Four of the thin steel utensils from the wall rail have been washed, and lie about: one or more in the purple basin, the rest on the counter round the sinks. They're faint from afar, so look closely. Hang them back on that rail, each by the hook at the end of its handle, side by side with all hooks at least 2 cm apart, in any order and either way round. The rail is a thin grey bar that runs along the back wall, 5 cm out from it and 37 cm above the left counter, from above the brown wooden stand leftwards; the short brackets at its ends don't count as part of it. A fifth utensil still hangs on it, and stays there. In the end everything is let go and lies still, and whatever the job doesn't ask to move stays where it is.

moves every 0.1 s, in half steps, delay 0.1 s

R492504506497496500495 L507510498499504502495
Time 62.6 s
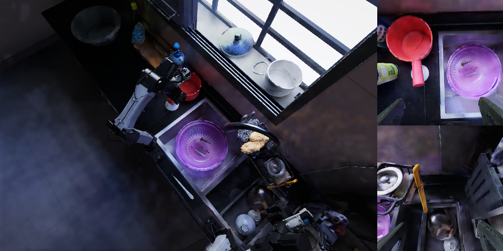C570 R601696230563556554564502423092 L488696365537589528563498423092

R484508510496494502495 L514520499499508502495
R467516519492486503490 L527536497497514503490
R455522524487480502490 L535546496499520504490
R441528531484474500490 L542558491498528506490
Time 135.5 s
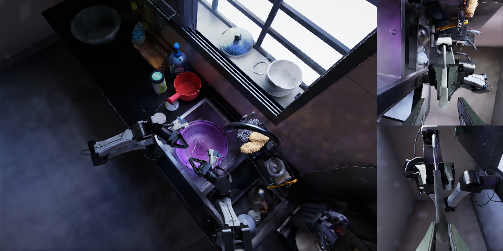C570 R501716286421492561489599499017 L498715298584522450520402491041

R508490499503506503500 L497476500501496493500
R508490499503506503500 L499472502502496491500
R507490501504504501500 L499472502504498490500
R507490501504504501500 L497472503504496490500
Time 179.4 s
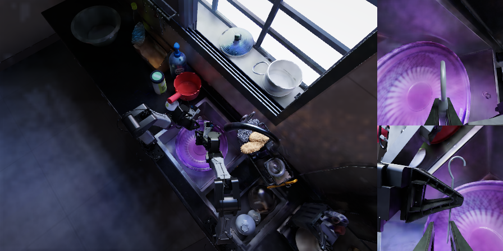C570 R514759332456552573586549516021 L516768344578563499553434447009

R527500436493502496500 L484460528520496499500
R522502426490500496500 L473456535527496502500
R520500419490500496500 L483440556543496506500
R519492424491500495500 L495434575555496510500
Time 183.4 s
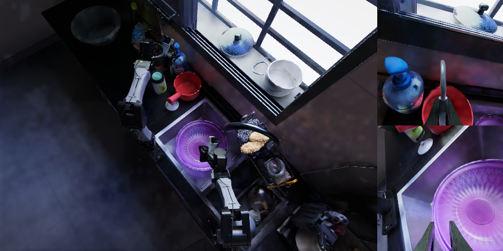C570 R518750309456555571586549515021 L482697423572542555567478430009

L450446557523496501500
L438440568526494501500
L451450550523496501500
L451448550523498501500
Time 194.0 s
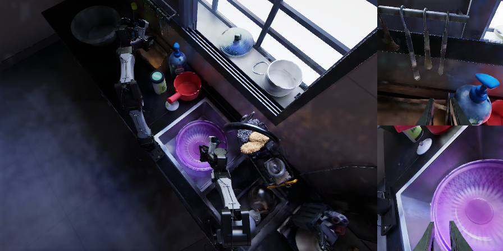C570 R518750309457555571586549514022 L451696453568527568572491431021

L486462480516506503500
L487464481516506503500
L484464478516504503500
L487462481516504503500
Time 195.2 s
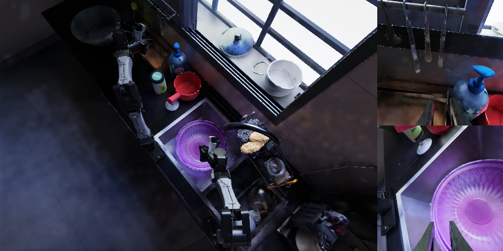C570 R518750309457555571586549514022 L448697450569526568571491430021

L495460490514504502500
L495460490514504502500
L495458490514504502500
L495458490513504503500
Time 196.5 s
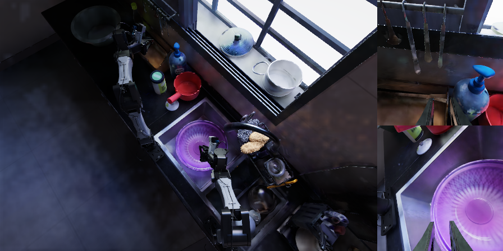C570 R518750309457555571586549514022 L448697450569526568571492430021

L494458492511502502500
L494456492513502503500
L494456492514502502500
L494456492514502502500
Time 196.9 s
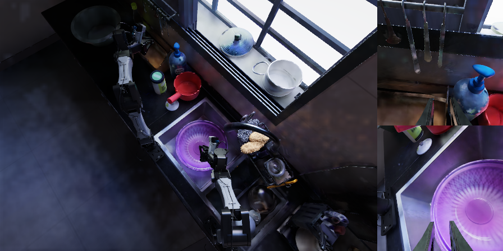C570 R518750309457555571586549514022 L448697450569526567571492430021

L494456492514502502500
L494458492511502502500
L494458492511504502500
L494458492511502502500
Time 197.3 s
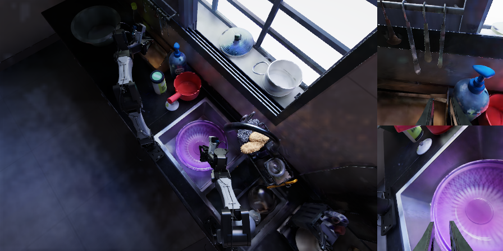C570 R518750309457555571586549514022 L448698450569526567571491430021

L494454492514502502500
L492454493516502503500
L495454493516504503500
L494454492514502502500
L494454492514502502500
L494456492514502502500
L494456492514504502500
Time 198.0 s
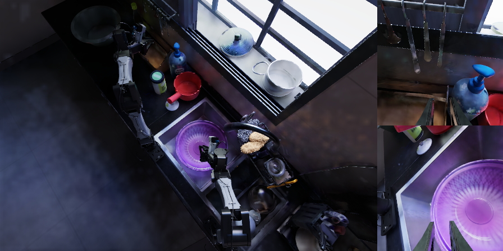C570 R518750309457555571586549514022 L448697450569526567571492430021

L494456492514504502500
L494456492514502502500
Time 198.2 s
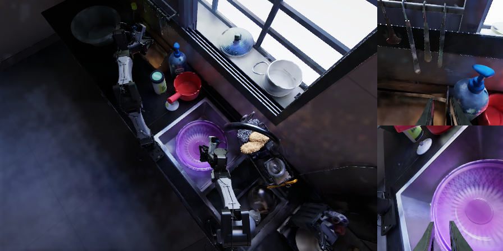C570 R518750309457555571586549514022 L448697450569526567571492430021

done
